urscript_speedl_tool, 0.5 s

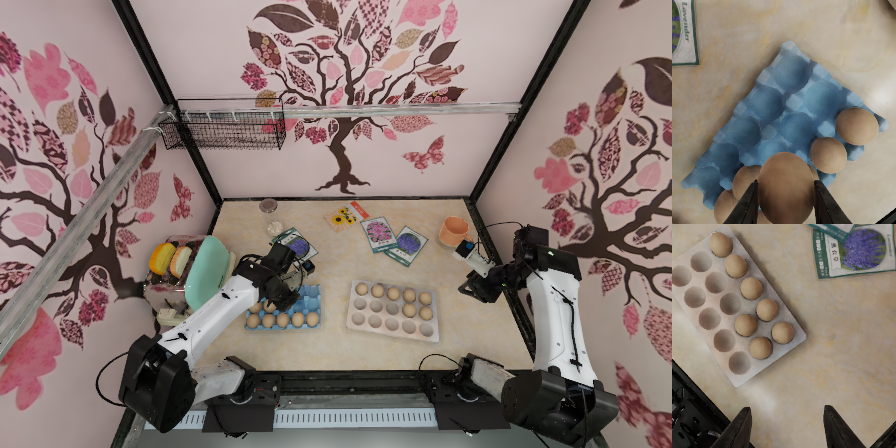R 347 667 344, -34 88 33, 70 1 71, 49. L -150 765 356, 13 96 26, 65 12 -75, 38. Camera 888, -1 77 64, 100 1 0

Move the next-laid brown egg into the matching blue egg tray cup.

speedl(in_tool([0.000, 0.000, 0.000, 0.00, 0.00, 0.00]), a=5) # right
rq_move(123) # right
speedl(in_tool([-0.032, -0.021, 0.013, 0.01, -0.06, -0.12]), a=5) # left
rq_move(164) # left
